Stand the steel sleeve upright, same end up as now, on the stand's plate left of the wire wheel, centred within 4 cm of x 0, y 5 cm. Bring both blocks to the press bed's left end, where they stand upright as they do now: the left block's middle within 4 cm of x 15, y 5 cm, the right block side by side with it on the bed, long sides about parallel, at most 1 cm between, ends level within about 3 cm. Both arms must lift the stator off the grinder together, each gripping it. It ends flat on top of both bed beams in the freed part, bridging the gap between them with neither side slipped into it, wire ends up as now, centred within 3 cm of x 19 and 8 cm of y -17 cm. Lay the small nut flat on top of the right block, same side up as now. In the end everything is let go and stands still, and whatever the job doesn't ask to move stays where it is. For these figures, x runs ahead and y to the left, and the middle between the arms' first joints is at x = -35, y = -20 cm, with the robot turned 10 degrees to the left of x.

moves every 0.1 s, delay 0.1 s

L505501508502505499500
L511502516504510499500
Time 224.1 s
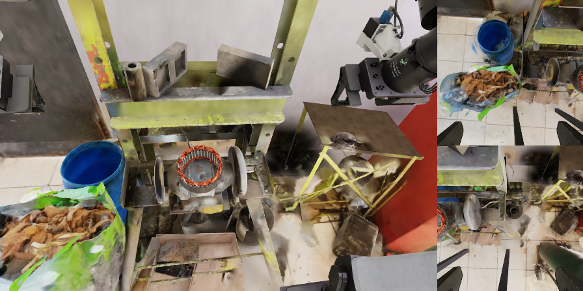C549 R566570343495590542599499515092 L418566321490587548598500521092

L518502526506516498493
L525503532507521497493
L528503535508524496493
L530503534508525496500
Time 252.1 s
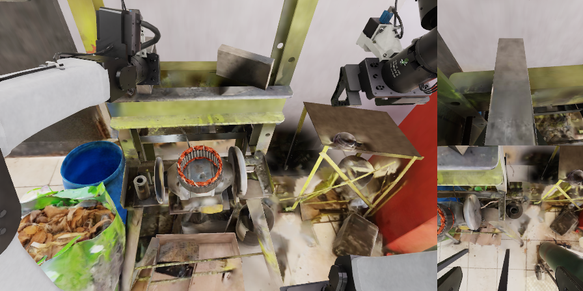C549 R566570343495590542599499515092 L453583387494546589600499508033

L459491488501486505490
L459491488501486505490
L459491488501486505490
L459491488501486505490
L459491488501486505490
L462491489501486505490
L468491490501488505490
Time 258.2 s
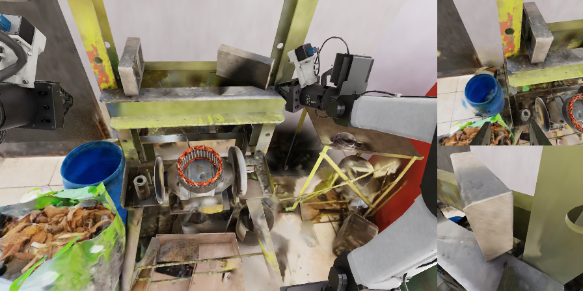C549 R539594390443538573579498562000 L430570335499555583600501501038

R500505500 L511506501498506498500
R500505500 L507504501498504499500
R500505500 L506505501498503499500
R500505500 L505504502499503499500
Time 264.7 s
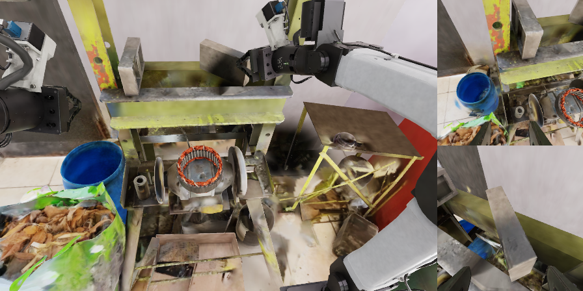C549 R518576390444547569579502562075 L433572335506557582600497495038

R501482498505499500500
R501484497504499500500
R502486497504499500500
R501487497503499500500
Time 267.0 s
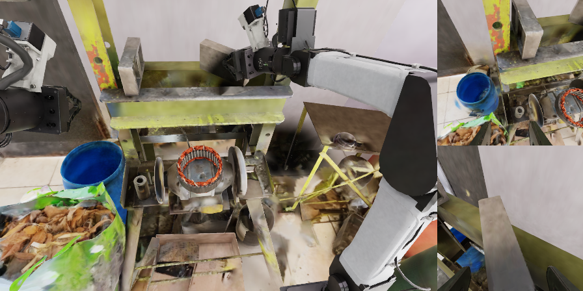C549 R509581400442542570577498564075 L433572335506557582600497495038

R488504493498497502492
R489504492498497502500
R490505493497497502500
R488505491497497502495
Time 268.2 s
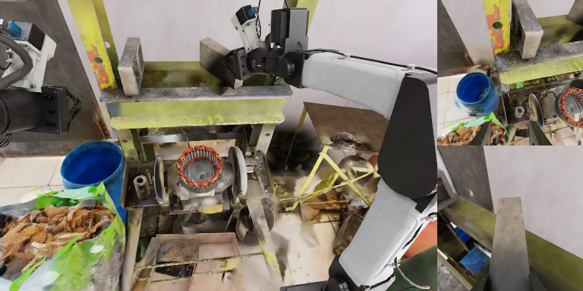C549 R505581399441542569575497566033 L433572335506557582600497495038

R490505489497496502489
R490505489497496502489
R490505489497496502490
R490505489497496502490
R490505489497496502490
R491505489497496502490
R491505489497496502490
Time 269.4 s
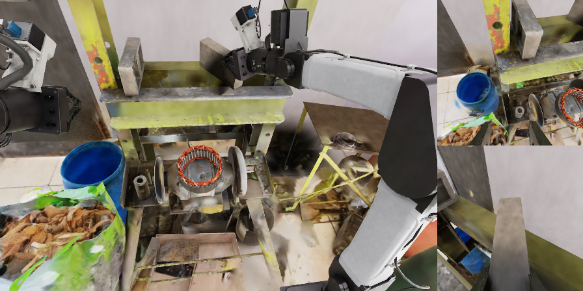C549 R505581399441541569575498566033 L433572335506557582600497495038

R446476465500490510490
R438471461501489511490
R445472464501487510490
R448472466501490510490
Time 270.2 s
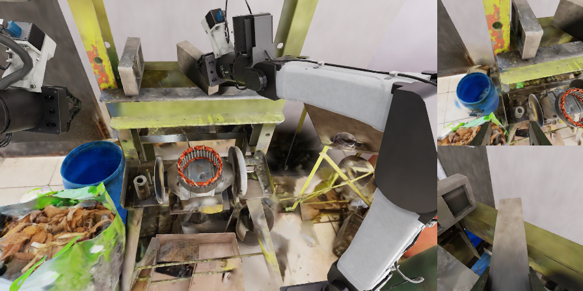C549 R488581390446541573580498560033 L433572335506557582600497495038

R451471481501504511490
R449471483501504512490
R447471485501504512490
R446472486500503512490
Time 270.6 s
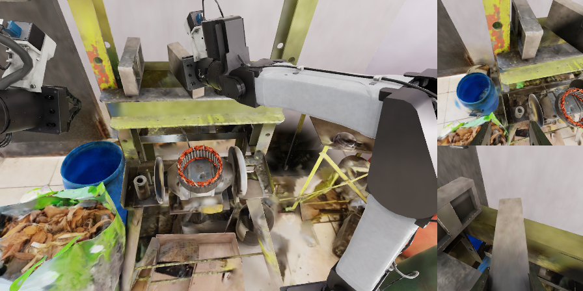C549 R480581387455542579587498550033 L433572335506557582600497495038

R447472487500503512490
R447472487501501513490
R448472488501501513490
R448473489501500513490
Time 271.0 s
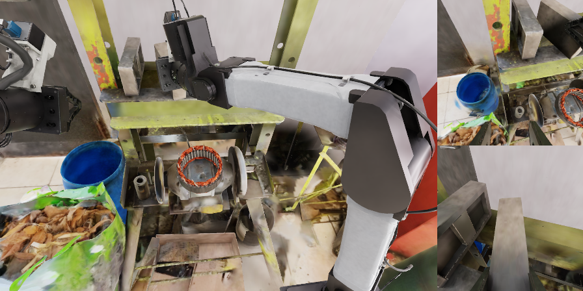C549 R470581384463542583591498542033 L433572335506557582600497495038

R448473489501500513490
R457473491502497513490
R460474491502497513490
R463474491501498513490
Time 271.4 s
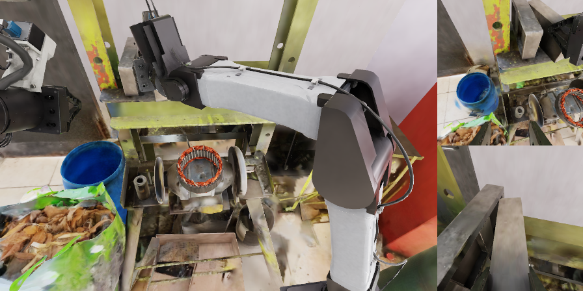C549 R461581383467543584593498538033 L433572335506557582600497495038

R461474491501498513490
R463474491502495512490
R463475490502493512490
R462475489502492512490
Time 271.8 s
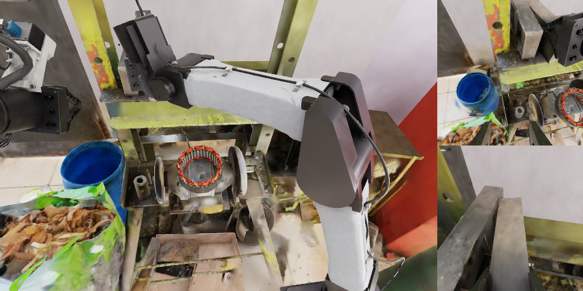C549 R458581382473543586595498531033 L433572335506557582600497495038

R460475489502491512490
R459475488502491512490
R458475488501490512490
R457475487501489512490
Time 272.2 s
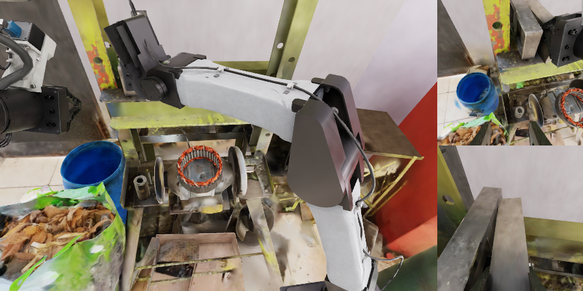C549 R457581383476542587596498527033 L433572335506557582600497495038

R458475487502488512490
R461476487502487512490
R462476486502487512490
R463476486502487512490
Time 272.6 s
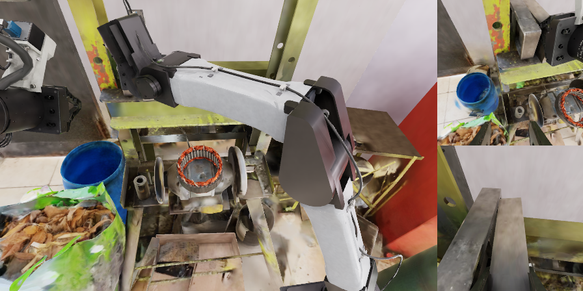C549 R455581383478543588597498525033 L433572335506557582600497495038

R463476486502487512490
R463476486502487512490
R463476486502487512490
R463476486502487512490
R463476486502487512490
R463476486502487512490
R463476486502487512490
R463476486502487512490
R463476486502487512490
R472483490501491508490
R482490495501495505490
R491496499501498502490
R500503503501502498490
R500503503
R499502503
R498502502500501499514
R498502502500501499511
R498502502501500499507
R497503502
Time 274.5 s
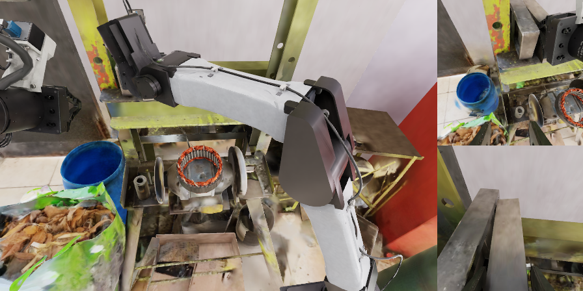C549 R456581383479542588597497524044 L433572335506557582600498495038

R497503502
R497503502
R498489496
R499475491500499500500
R499460487
R500447486502499504500
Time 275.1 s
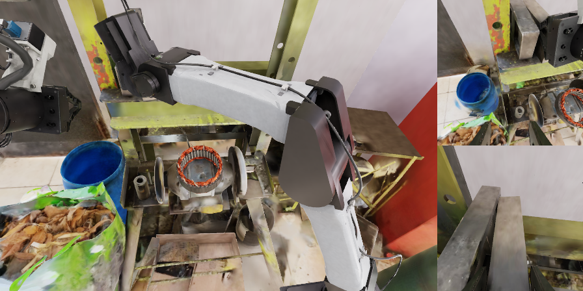C549 R456580381479545587597495525044 L433572335506557582600498495038

R501455492503500506500
R503468497503501505500
R507481502502502503500
R509486504502503502500
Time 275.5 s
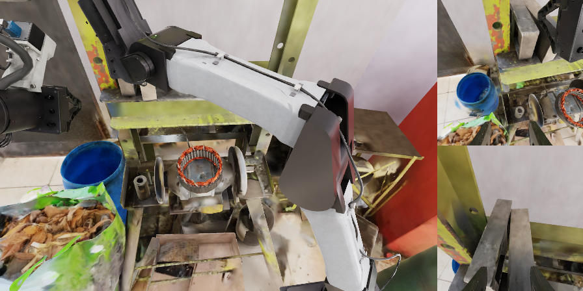C549 R453571377475544586596497529044 L433572335506557582600498495038

R509486505502503502500
R509486505502503502500
R509486505502503502500
R509486505502503502500
R509486505502503502500
R509486505502503502500
R509486504502503502500
R507488503502503502500
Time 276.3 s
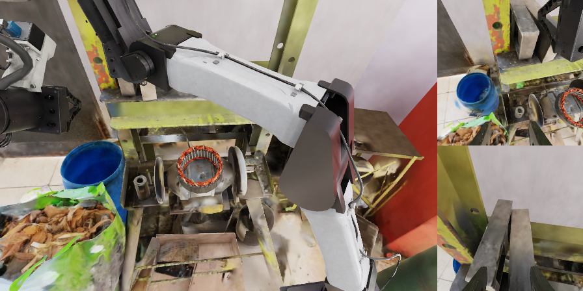C549 R453570377475544586596498529044 L433572335506557582600498495038

R506491502502503501500
R506494503
R506495503
R506495503
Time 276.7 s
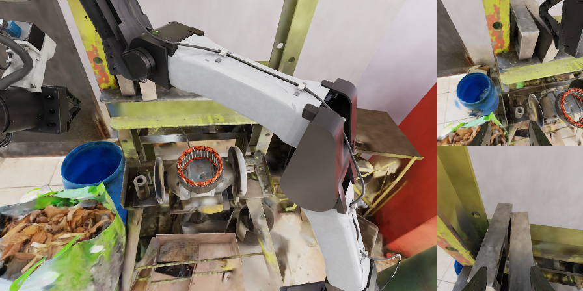C549 R453568377474543586596499529044 L433572335506557582600498495038

R506495503
R506495503
R505496503
R504496502
R503498502
R503499501
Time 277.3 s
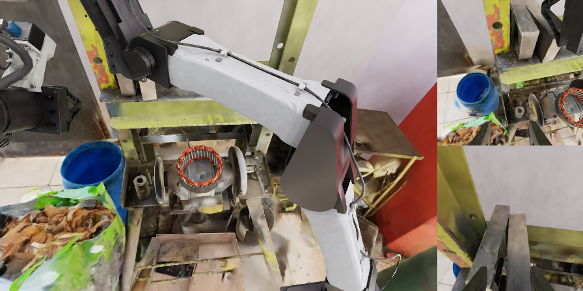C549 R454568377476542587596499528044 L433572335506557582600498495038

R502499501
R502499501
R502500501
R502500501
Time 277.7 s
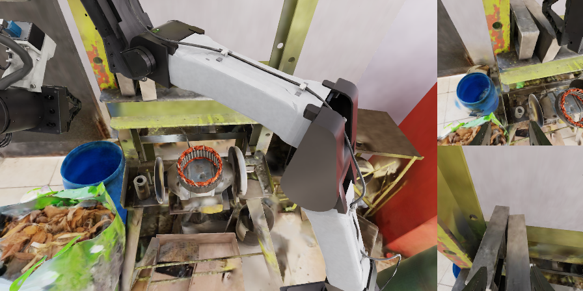C549 R454567377476542587596499527044 L433572335506557582600498495038

R509502508499494499487
R517503516499488498487
R525507524498481497476
R526514527497475494482
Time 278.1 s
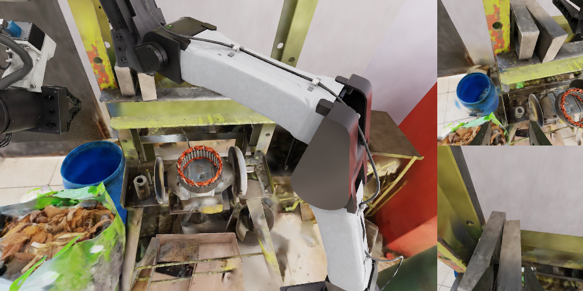C549 R459564381472540587595502530026 L433572335506557582600498495038

R518528522495471492478
R509539516495468492486
R496552505496472493500
R488560495496477494500
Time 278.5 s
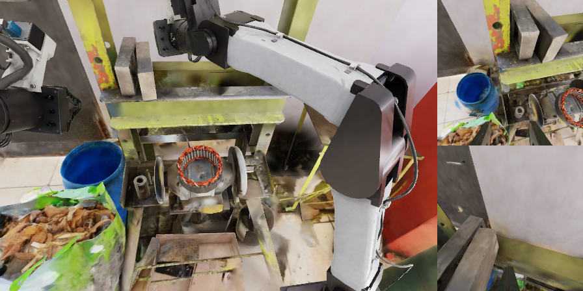C549 R470565391460541582590500544000 L433572335506557582600498495038

R486554490496483495500
R488553488496486496500
R490552491498488497500
R492549491497489496500
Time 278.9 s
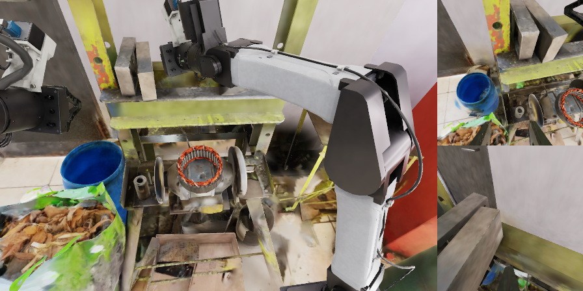C549 R468579392448542574582499558000 L433572335506557582600498495038

R491548492497490495500
R489547494497491496500
R488544495496493496500
R486543494495494495500
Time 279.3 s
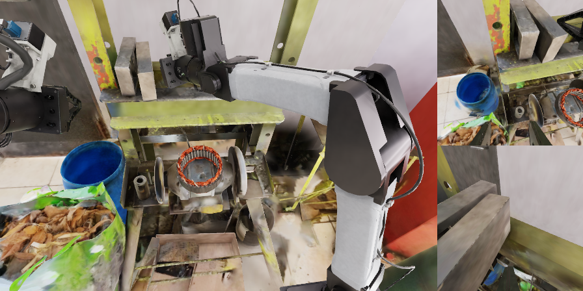C549 R466584390443540572578499562000 L433572335506557582600498495038

R481542494495495495500
R477540495495496495500
R472536490495493496500
R470528486496491497500
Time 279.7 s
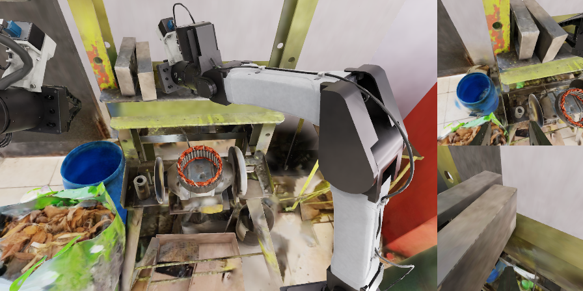C549 R462588389442542570577499564000 L433572335506557582600498495038

R472522484496490498500
R472521483496489499500
R470524481495488499500
R464524476495485500500
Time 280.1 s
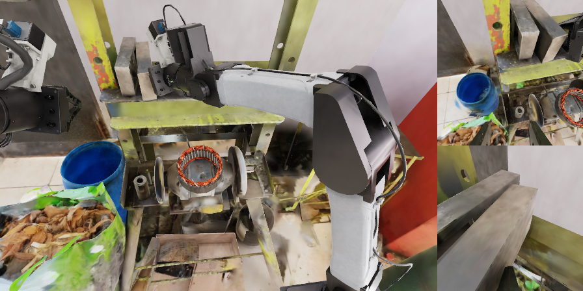C549 R459588387440542568575499566000 L433572335506557582600498495038

R459523472495483501500
R455523469495482501500
R452523466494480501500
R453523466494480501500
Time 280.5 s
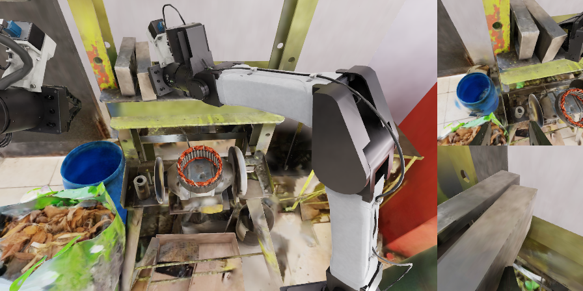C549 R458588387441542568575499566000 L433572335506557582600498495038

R451523463494479502500
R449523461494478502500
R448523459494478502500
R446522457494477503500
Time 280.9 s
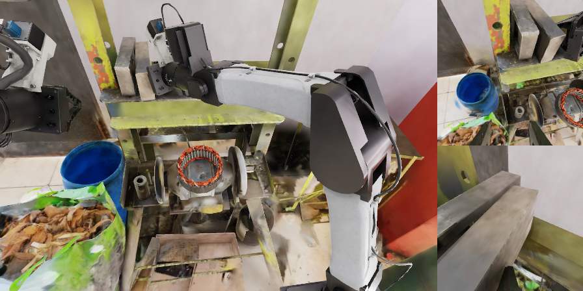C549 R458588388440542568575499566000 L433572335506557582600498495038

R445522456494476503500
R446522456494476503500
R448523458494477502500
R450523458494477502500
